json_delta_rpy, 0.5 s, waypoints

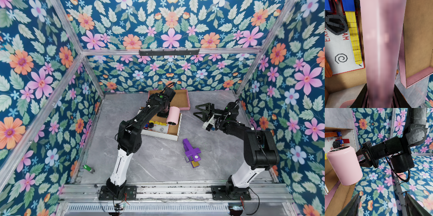R 386 -138 237, 21 98 0, -1 0 100, 67. L 450 51 130, 37 -3 -93, 91 -21 37, 33. Camera -107 50 910, 61 1 -79, 0 -100 -2

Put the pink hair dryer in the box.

{"right": {"position": {"x": 0.0, "y": -0.3, "z": 0.9}, "rotation": {"roll": -0.2, "pitch": -0.3, "yaw": 0.0}}, "left": {"position": {"x": -0.5, "y": -1.0, "z": -52.3}, "rotation": {"roll": 1.1, "pitch": 5.6, "yaw": -0.3}, "grip": 0.00}}
